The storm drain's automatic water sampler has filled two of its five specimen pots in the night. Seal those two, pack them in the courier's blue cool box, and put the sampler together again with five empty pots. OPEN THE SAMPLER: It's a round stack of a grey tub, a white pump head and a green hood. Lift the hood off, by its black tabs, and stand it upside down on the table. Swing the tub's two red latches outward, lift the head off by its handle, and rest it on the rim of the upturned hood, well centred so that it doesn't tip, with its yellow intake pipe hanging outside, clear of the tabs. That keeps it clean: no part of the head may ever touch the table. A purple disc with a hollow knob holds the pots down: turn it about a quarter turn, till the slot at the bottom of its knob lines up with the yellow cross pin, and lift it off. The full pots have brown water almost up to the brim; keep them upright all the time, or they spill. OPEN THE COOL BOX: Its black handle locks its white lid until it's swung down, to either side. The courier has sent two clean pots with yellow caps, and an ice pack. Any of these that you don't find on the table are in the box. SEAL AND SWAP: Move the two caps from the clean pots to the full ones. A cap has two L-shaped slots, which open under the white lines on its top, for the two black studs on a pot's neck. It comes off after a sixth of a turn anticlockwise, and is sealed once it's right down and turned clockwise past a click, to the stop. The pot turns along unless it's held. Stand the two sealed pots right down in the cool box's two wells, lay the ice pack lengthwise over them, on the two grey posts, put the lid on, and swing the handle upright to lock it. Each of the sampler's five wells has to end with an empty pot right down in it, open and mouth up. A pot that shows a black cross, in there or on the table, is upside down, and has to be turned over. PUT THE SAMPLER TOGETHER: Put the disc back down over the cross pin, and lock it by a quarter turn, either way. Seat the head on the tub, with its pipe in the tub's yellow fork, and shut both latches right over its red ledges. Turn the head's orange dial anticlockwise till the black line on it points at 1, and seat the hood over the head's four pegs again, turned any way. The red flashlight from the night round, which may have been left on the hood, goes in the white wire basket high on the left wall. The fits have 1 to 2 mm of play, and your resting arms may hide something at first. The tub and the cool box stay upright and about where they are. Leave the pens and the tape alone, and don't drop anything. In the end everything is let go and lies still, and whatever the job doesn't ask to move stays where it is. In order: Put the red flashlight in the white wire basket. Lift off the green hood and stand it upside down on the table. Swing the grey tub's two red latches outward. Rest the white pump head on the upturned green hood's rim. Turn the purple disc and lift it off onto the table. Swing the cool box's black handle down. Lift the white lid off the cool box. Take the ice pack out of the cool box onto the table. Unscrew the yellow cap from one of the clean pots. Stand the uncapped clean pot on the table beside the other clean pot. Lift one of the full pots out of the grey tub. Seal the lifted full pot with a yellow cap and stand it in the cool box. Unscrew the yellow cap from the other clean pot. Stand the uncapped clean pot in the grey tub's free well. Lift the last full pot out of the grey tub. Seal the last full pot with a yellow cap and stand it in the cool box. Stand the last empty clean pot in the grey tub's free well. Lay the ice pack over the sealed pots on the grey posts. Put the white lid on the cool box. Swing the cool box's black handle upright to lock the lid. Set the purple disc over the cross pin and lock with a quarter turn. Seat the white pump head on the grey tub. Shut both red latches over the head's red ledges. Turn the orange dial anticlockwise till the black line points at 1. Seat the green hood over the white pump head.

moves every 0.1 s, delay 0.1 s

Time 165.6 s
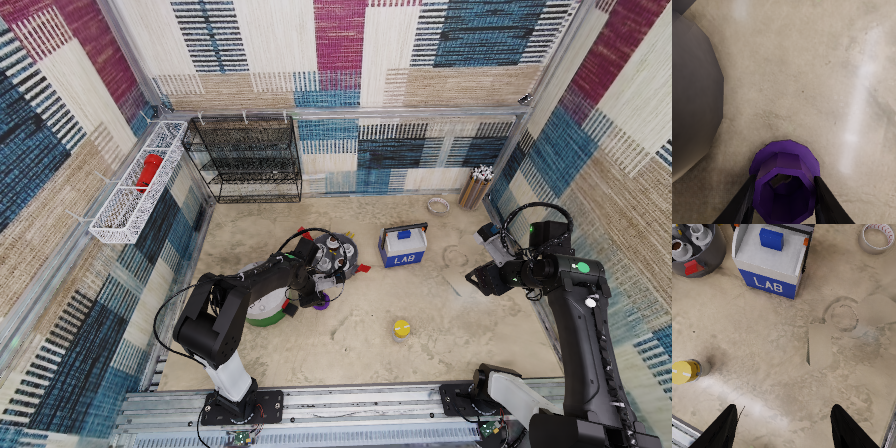C550 R588661343473581552590501545066 L487714351535594508518502402042

L501500496
L501500496
L500500497
L500500497
L500500497
L500500497
L500500497
L500500497
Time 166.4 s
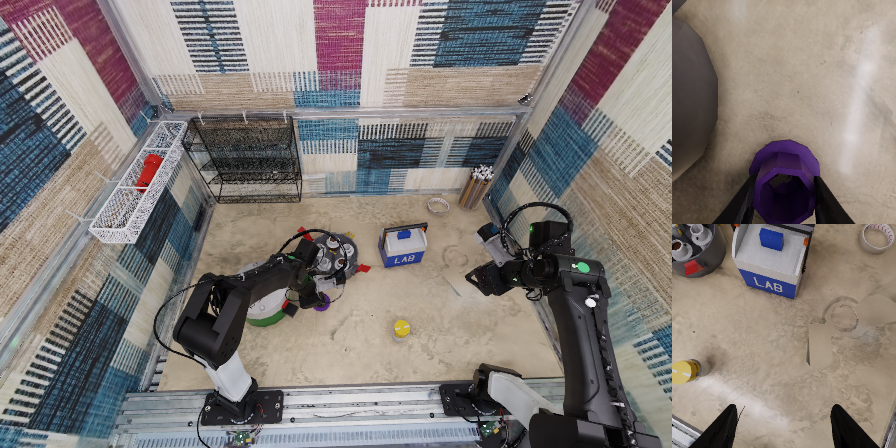C550 R588661343473581552590501545066 L487714351535593507517502401042

hold
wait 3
R494502508501495496500 L499499500499500500518
R488504517501489492500 L499499500499500500518
R475508538502476484495 L499498501500500500514
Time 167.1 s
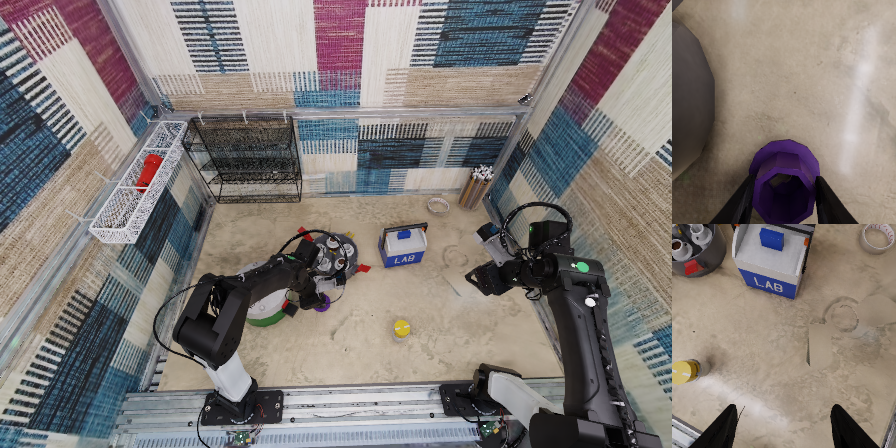C550 R587662344473582551588501547066 L487714349535594506516500401051

R468510555504466476495 L501497504
R463508569507459471491 L502488507505500498500
R464506574510456469493 L503478509508499497500
R464505574511455468490 L504464512512499495500
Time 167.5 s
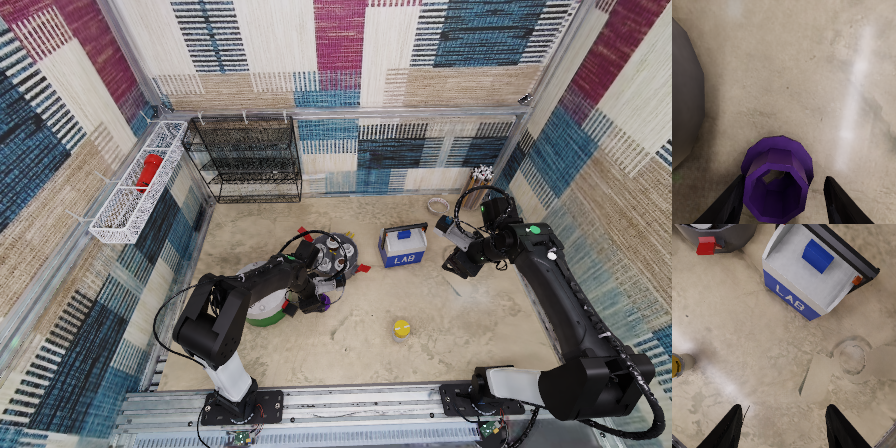C550 R574668360472588538564488576057 L487714349534594505516499401058

R464506573511453467493 L505454514516499493500
R470506560509458470493 L492448511514495493500
R477506547506465474500 L480445507511490493500
R487505528503473479500 L462442499506484494500
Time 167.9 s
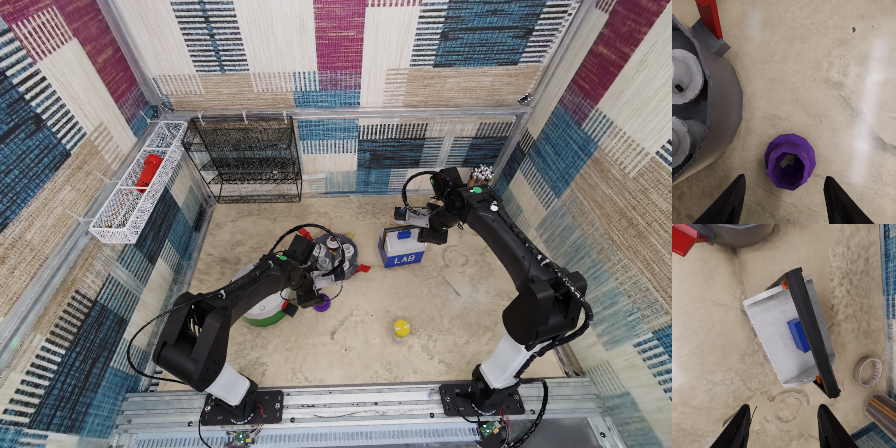C550 R560671383480591535518468593047 L487701350540590517517511402058

R491503519502479482500 L449440494502479495500
R495503510501484486500 L443439489500477495500
R496504507500488488500 L443436487499477495500
R498504504499492491500 L442438486499476494506
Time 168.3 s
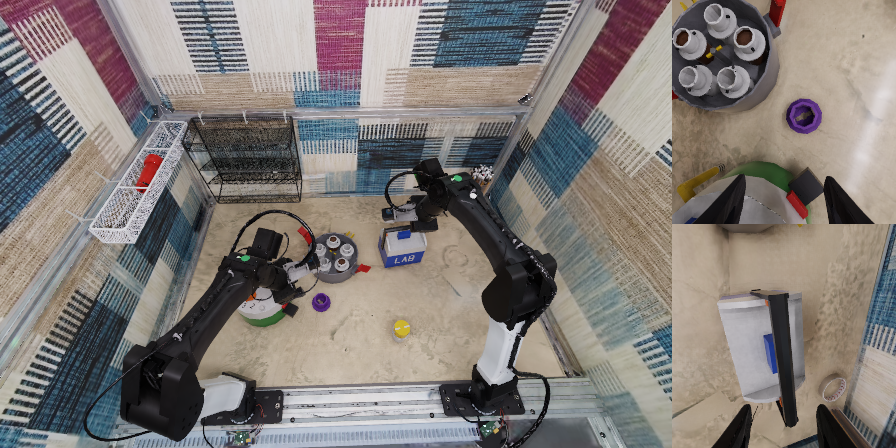C550 R556672391485592535494464593046 L471683348540587530537514408058

R498503502499494493500 L440442483498476494506
R499503500498496495500 L437453480497475493505
R499502498498497496500 L435460478497475493500
R499502498499498496500 L433469476498475493500
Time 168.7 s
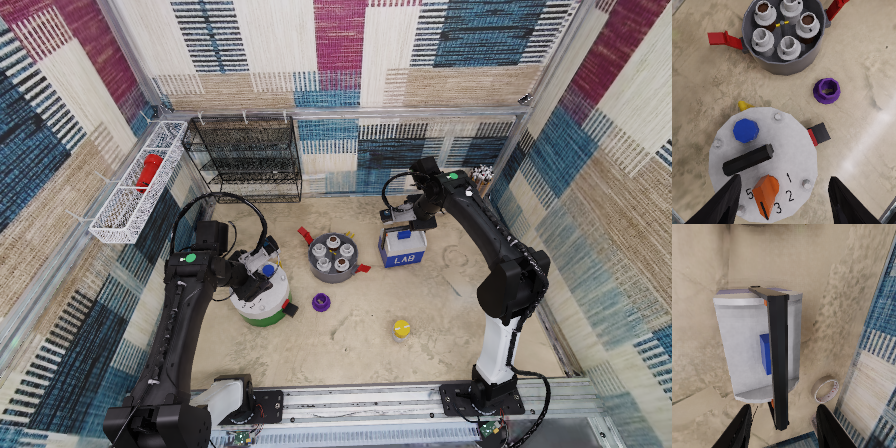C550 R556672393487593534487464592046 L449666344534585541564511424065

R499503497499499497500 L432474476499475493500
R499503498499499497500 L443480480500480493500
R499503498499499497500 L454484485501485494500
R500502498 L468489491501491496500
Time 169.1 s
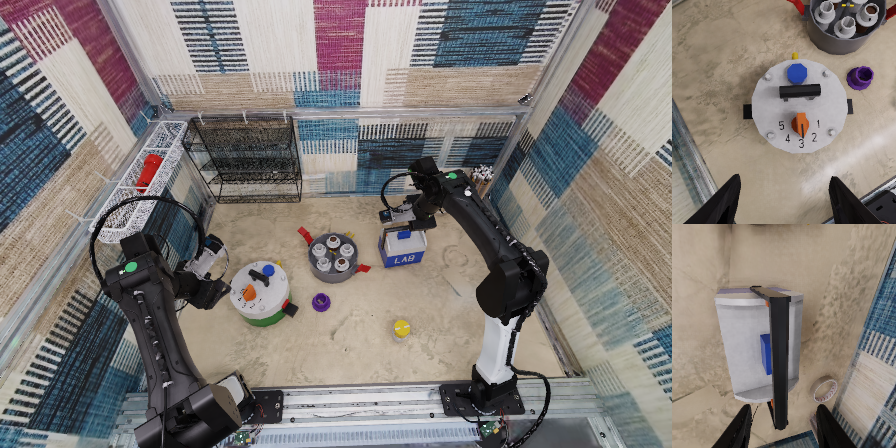C550 R556672393488593534485464592046 L425659336525584548586503449065

L475489495502494497500
L481489498503496499500
L484489500503496500500
L489491501503497500500
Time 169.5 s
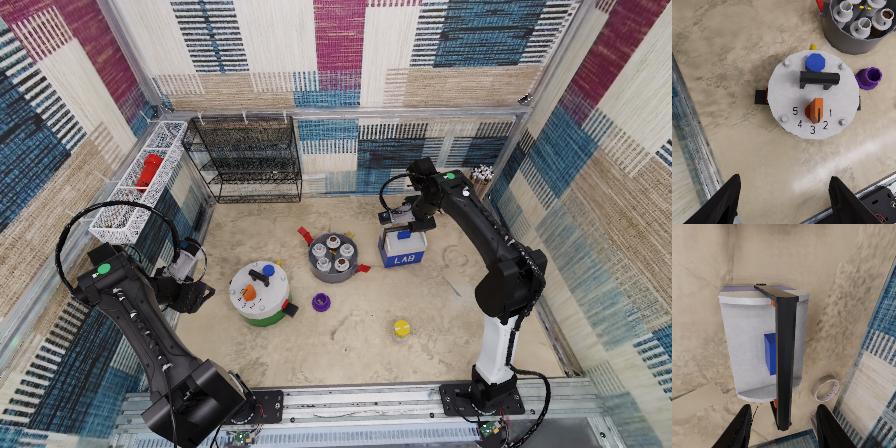C550 R556673392490594533484466593046 L418658334524584549590499457065

L490491502503498501500
L492492503503499501500
L493492504503499501500
L494492504503499502500
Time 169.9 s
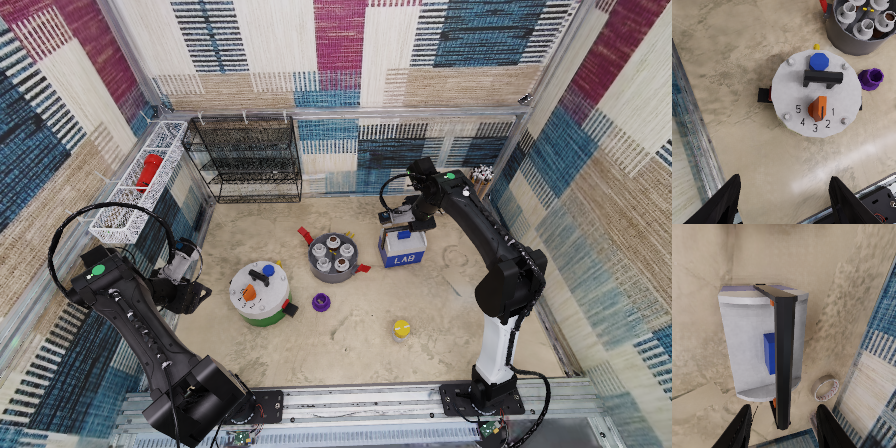C550 R556673392490594533484465593046 L416658333524583550591499458065

L493492504503499502500
L493492504503499502500
L494494504
L497497503
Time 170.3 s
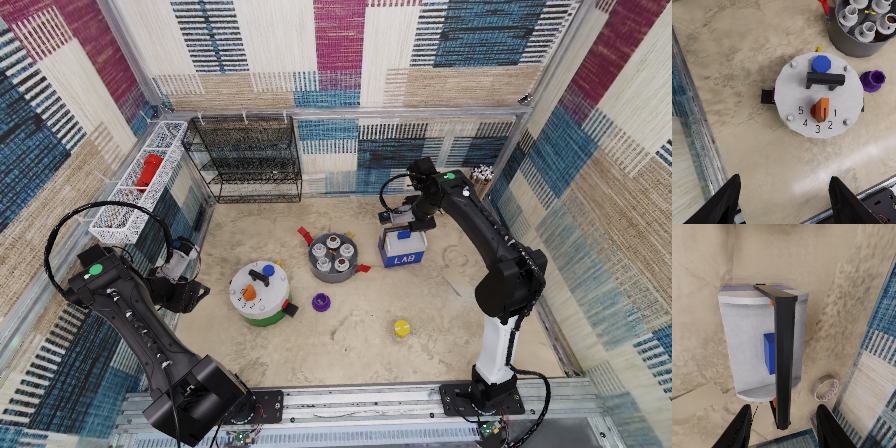C550 R556673392490594533484465593046 L415657333523583551591500458065

L499499501
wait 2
R499507503500500501493
R498513505500500501493
R497521508500500501493
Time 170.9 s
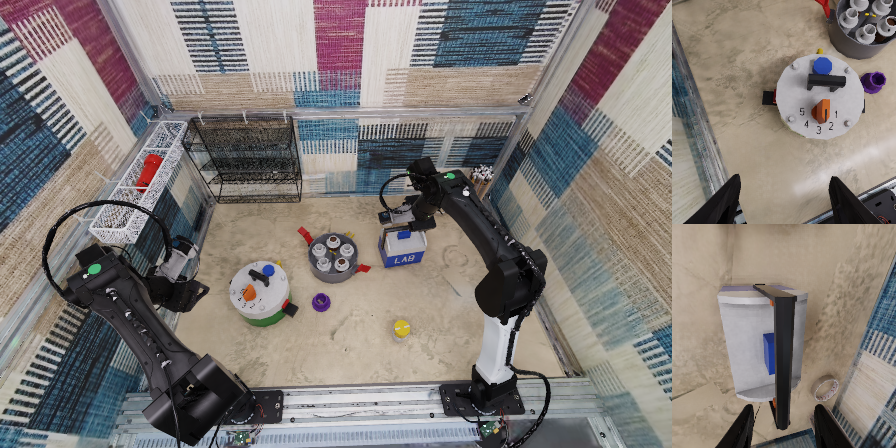C550 R556673393490594534484465592041 L415656334523583551591500459065

R497528508
R497527508
R497523507
R498516506
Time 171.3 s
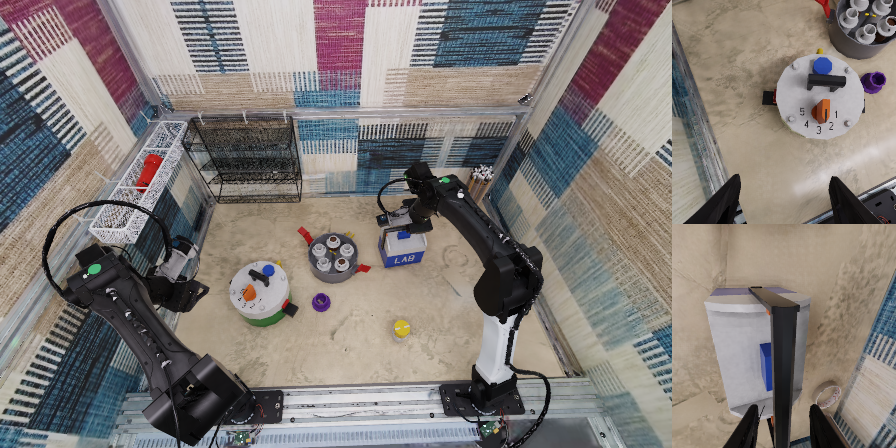C550 R555678394490594534484465592036 L415656334523583552591500459065

R499513504
R499510502499501501482
R500510500498501500482
R501510494500501501490
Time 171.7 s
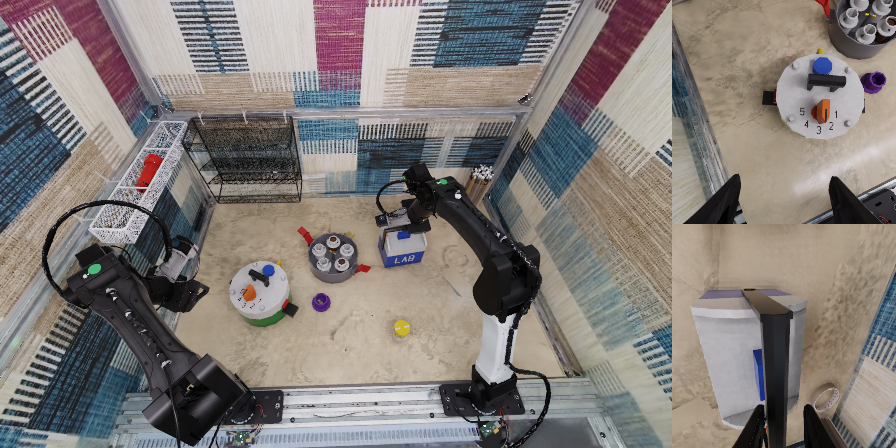C550 R554680396490593535485464592023 L415656334523583552591500459065

R502510488502501501500
R503510480505501502500
R503498477510501503500
R503493477514501504500
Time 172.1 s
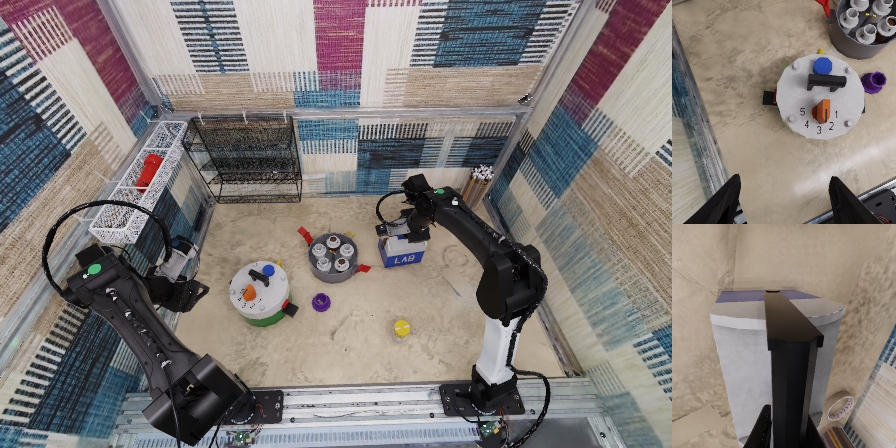C550 R556687391490594532484466593018 L415656334523582552591500459065

R503495480517501504500
R503503483517502504500
R502509486517502504500
R501511491518503505500
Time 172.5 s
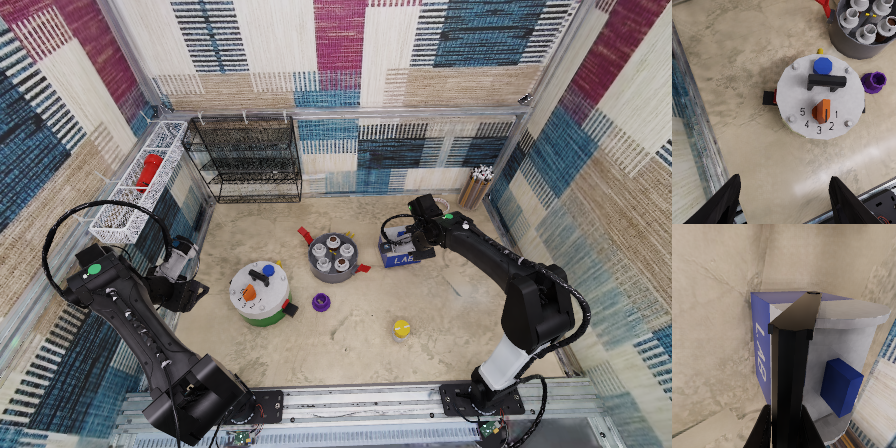C550 R557691381488590542483457589018 L415656334523582552591500459065

R501512494518503505500
R500510498518503505500
R500508501518503505500
R499502504516502505500
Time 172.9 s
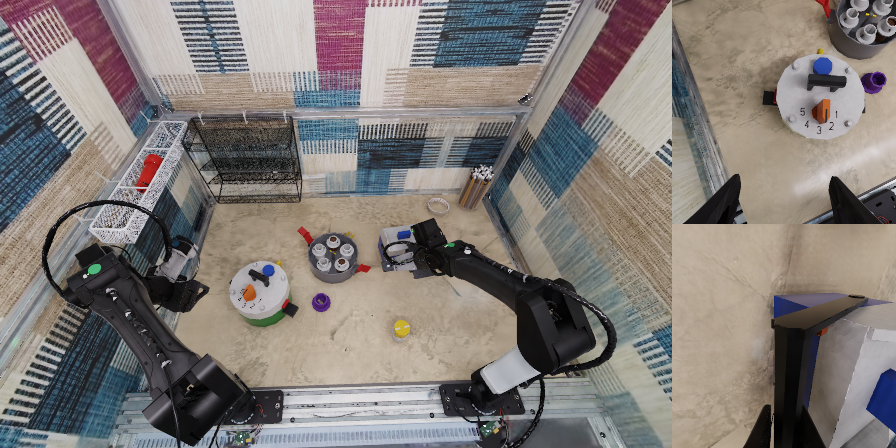C550 R558699375487585551484448584018 L415656334523582552591500459065

R499498505514502505500
R499493506511502505500
R499492505510502504500
R499491504508502503500
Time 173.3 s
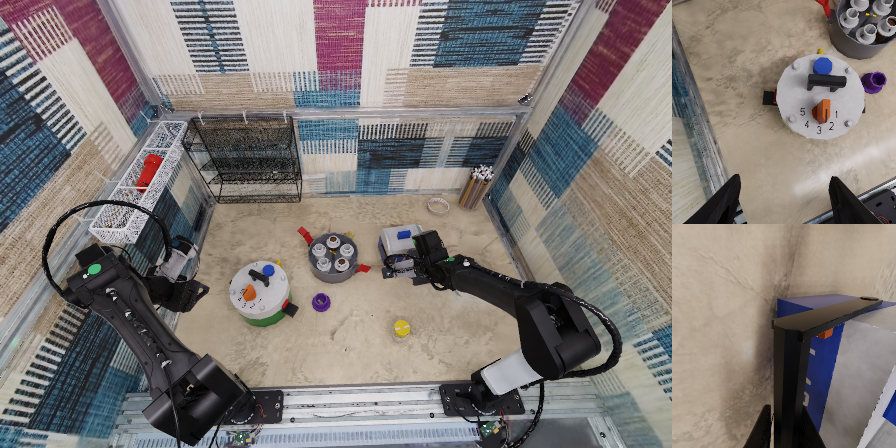C550 R558703375485580558485441579018 L415656334523582552591500459065

R500491503506502503500
R500490503505502503500
R501491502505502503500
R502492502505502502500
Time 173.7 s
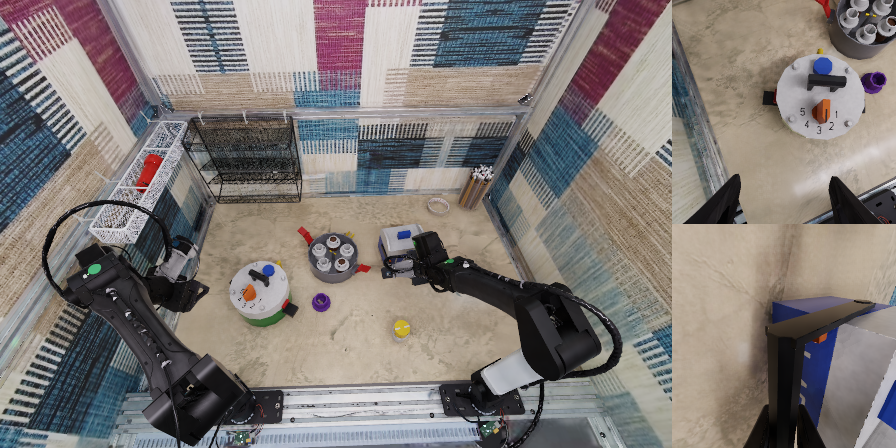C550 R557703375484579559485439578018 L415656334523582552591500459065

R502492501504503502500
R501493501503502502500
R501494502503502502500
R500496502
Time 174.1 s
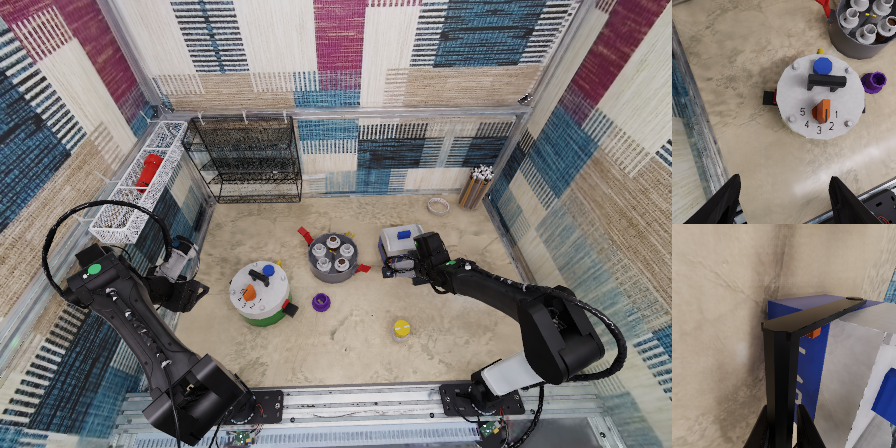C550 R557701375484578561487437577018 L415656334523582552591500459065

R500497502
R500498502
R500498502
R500498502
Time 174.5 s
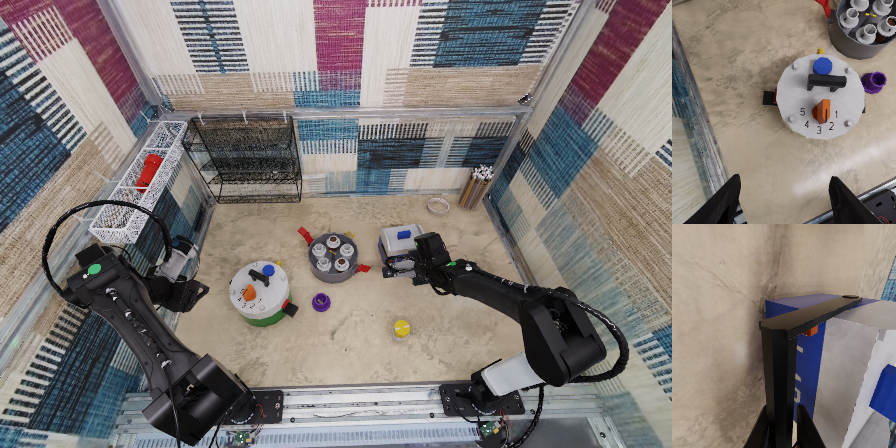C550 R558701375484577562488436576018 L415656334523582552591500459065

R500498502
R500498502
R500498502
R500498502
R500498502
R500499502
R500498502
R500498502
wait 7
R500500500500500500521
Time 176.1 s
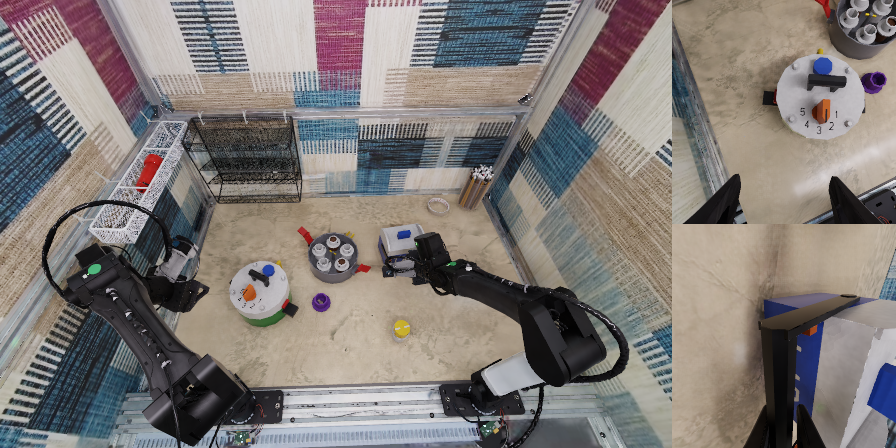C550 R558701376484576563488436576018 L415656334523582552591500459065

R499499500500500500521
R500501497498499499512
R501505494496499499500
R502500488495499499500
